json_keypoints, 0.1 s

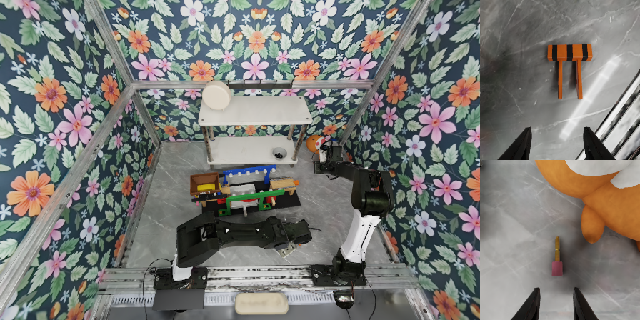R 513 -363 46, 61 -3 -79, -3 -100 1, 33. L 112 -98 81, 21 -26 -94, -86 -51 -5, 51. Camera -125 84 908, 63 -1 -78, -2 -100 0
{"right": {"points": [439.8, -359.4, 141.2, 514.2, -336.9, 46.1, 512.5, -389.4, 46.9]}, "left": {"points": [86.8, -66.3, 193.7, 81.4, -115.9, 79.0, 142.5, -79.5, 82.4]}}

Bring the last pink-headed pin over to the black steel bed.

{"right": {"points": [439.8, -359.5, 141.3, 514.3, -336.5, 46.2, 512.6, -389.8, 47.0]}, "left": {"points": [86.7, -79.0, 179.1, 79.8, -132.8, 66.1, 141.7, -95.6, 67.8]}}
